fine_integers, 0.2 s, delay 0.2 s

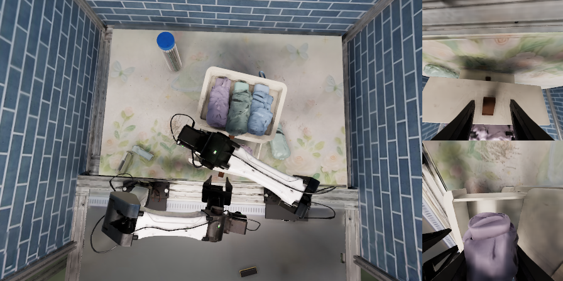R 179 26 202, 12 2 -99, 97 -21 11, 53. L 65 -4 131, 65 -9 -75, 6 100 -7, 56. Camera 124 24 926, 11 1 -99, 5 -100 -1
17943,2582,20161,23941,19331,1668,5271,6498,-371,13068,473,24219,-1115,5585

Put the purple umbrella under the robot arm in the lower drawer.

18422,3006,17317,23861,19277,1528,1184,6504,-351,13062,478,24217,-1107,5612
